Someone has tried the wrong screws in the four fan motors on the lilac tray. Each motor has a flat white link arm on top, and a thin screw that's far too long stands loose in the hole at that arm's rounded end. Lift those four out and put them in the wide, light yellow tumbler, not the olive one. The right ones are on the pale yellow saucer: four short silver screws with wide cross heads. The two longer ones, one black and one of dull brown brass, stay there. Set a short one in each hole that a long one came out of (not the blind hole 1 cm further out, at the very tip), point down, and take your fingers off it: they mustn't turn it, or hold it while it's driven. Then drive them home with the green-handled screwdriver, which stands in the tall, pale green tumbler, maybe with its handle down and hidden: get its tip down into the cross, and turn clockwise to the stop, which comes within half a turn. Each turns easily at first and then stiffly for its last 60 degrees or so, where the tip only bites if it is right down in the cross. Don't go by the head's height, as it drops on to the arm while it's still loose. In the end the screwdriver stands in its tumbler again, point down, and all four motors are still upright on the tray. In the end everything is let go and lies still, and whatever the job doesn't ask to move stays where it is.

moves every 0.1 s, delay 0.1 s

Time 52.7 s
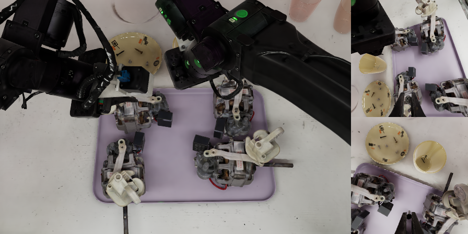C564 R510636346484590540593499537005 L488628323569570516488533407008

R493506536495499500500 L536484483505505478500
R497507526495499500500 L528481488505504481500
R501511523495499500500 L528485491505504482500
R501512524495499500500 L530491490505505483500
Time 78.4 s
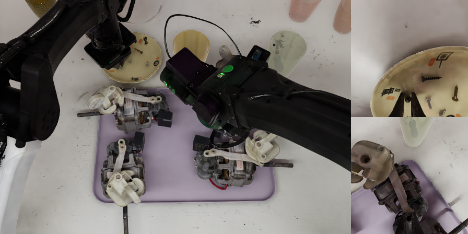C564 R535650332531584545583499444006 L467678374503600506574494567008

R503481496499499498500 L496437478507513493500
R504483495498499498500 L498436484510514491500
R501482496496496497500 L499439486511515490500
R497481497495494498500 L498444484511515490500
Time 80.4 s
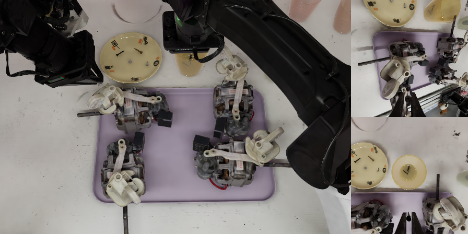C564 R511636361500593536600498505006 L470632337543589512590457498008

R489514527501478503500 L521473495518519488500
R488511528502481504500 L520474495517517489500
R494518531502484503500 L521472495518517489500
R500522532502487503500 L521471496519517488500
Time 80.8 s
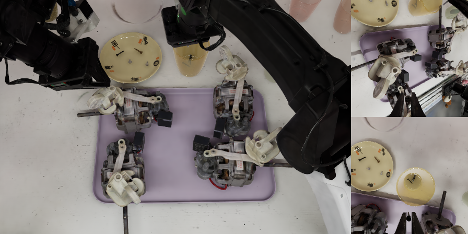C564 R510641369493594534597499522006 L473631334551585512586452482008

R502523529502489502500 L521472496518517489500
R500515521502492502500 L523471494520519488500
R496506513503495503500 L526470493522521487500
R492498507503496503500 L529470491523523485500
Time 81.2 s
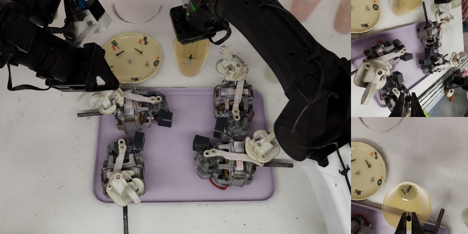C564 R513648376491594532595499530006 L478629331558581512579448466008

R491496504503497503500 L530469492525523484500
R493497502502498502500 L531469494526523484500
R493497502502499502500 L532470494527524484500
R494497502 L534470496528524483500
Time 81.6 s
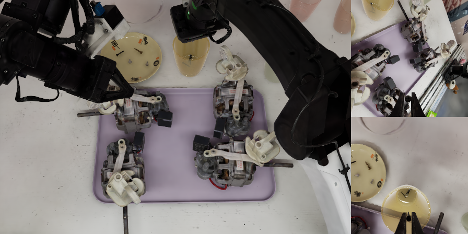C564 R512648378489594533595500532006 L486627327567573510565447446008

R495497501 L534471497528523483500
R496498500 L535473498528523482500
R497498500 L537473500529523482500
L540476503530522482500
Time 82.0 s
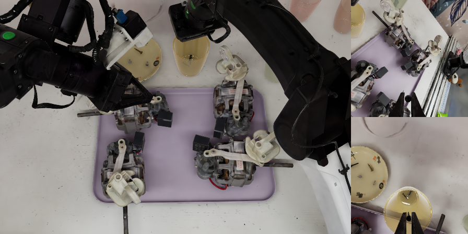C564 R511647378488593534595500532006 L494627324576565506547452426008

L542481505530522482500
L545490508529522482500
L546495511528522482500
R501502499 L546498513527521482500
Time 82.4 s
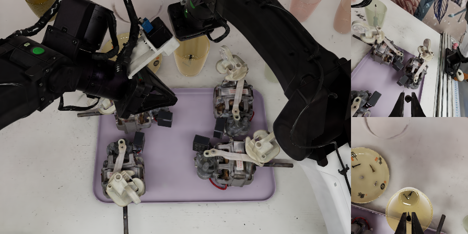C564 R511647378487593535595501532006 L505629324583555502527463411008

R501502499 L546497513527519482500
R501502499 L538492511524516483500
R501502499 L537493512523515484500
R501502499 L537495513522515484500
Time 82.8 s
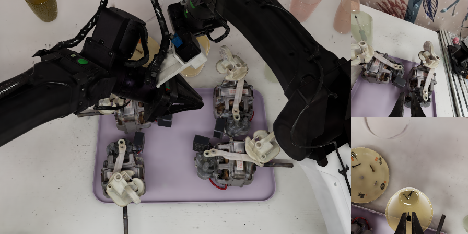C564 R511647378487593535595501532006 L517637326588548496510474404008

R501502499 L538497514521514484500
R501502499 L530487512519511486500
R501502499 L526481512517509487500
R501502499 L523477512516508487500
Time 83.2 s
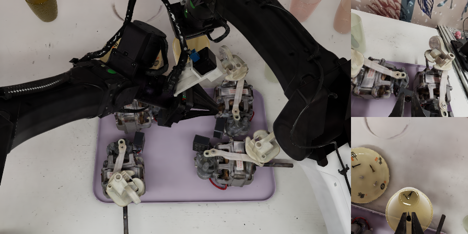C564 R511647378487593535595501532006 L524646328589544491500481402008

R501502499 L524481512514508488500
L521487509512508490500
L518486507510507491500
L516482507510506491500
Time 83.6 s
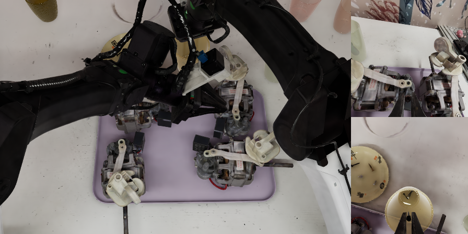C564 R511647378488593534595500532006 L529649330590542490496486401008

L515479507510506491500
L515479507510506491500
L515481506510506491500
L515483506509506491500
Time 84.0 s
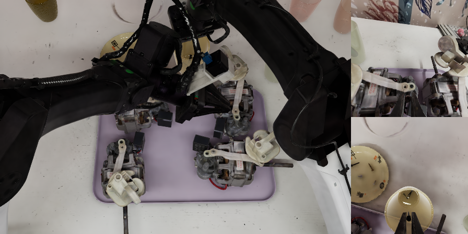C564 R511648378488593534595500532006 L531651331590541489494487401008

L513481505509505491500
L512478505509505491500
L510479503508504492500
L509479503508504493500
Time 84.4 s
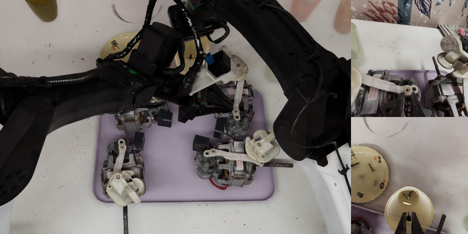C564 R511648378488593534595500532006 L532651332591540488492488401008

L508479503508504493500
L508479503508504493500
L507481503507504494500
L505486502505503495500
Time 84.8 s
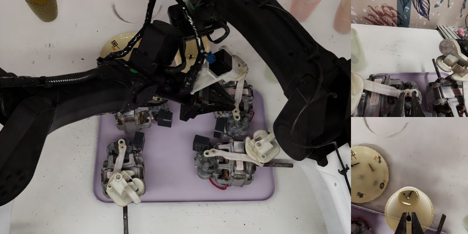C564 R511648378488593534595500532006 L533649332592538488490492401008

L503491501503502497500
L501497500
hold
hold
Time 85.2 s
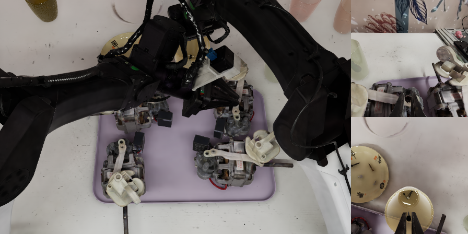C564 R511648378488593534595500532006 L534646332593535487488496401008

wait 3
R499511502499500500500 L501503498
R499522504498500500500 L502505497
R499521504 L502505497
R499525505497500499500 L501506497
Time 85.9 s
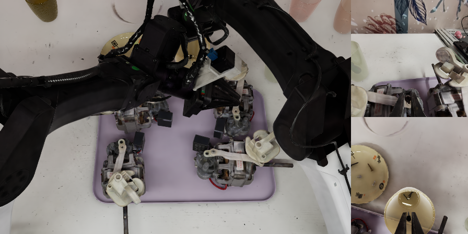C564 R511650378488593534595501532006 L535646332593534487487497401008

R498527506 L500508499
R498532506496500499500 L499509499
R498526505497500499500 L499510499498498501500
R499523505 L498511498498498502500
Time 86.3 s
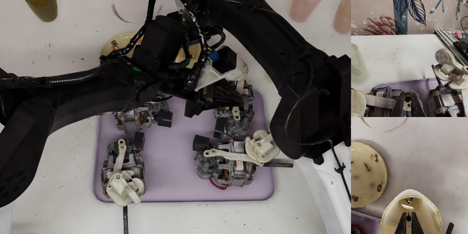C564 R510655378488594532594501533006 L536645332593534487487498401008

R499518505498500499500 L498512498497498502500
R499517505 L497514498497498503500
R500520504 L497514498497498503500
R501520503 L497515498497498503500
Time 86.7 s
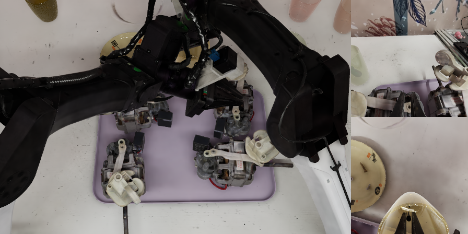C564 R509658379488594531594501533006 L536645332593533487486499401008

R501520503497500499500 L497515498497498503500
R502523502497500498500 L497515498497498503500
R502521502497500498500 L496514498497498503500
R503516502497500498500 L496514498497498503500
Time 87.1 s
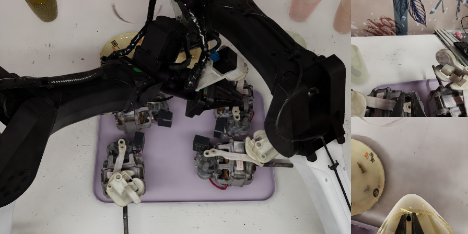C564 R509661379488595530594501533006 L536646332593533487486499401008

R502512502 L497511498497498502500
R502510502 L498507500498498502500
R503510501 L500502501
R504510500
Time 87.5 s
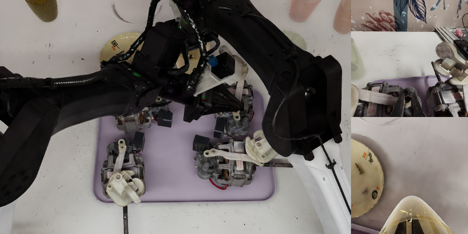C564 R509662380489595530594501533006 L535649331593535487488496401008

R504509500
R504507499
R502503499
hold
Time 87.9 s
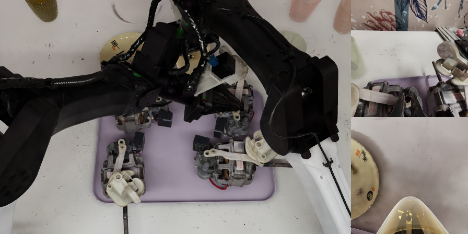C564 R510665380490596528595501532006 L535649331593535488488495401008

R499498500
R499498500
R499498500
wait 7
L500499501
L499501501
L499502501
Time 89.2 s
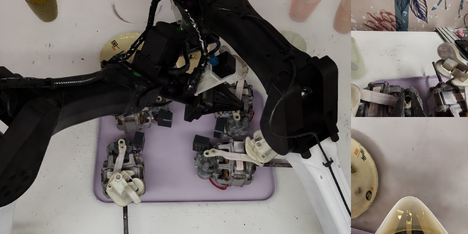C564 R510665380490596527595500533006 L535649331593535488488496401008

L499503501
L499505501
L499506501
L499507501
L499508501
L499508501
L499508501
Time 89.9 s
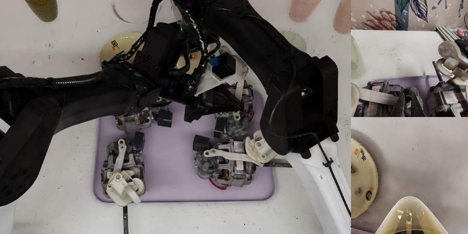C564 R510665380490596527595500533006 L535650331593536487488495401008

L499506501
L499505501
L499504501
L499504501
L499504501
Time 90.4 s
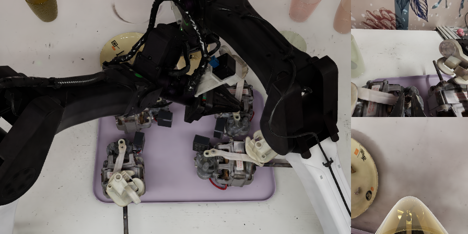C564 R510665380490596527595500533006 L535651331593536487488495401008

L498504500
L498504500
L498503499
L498503498
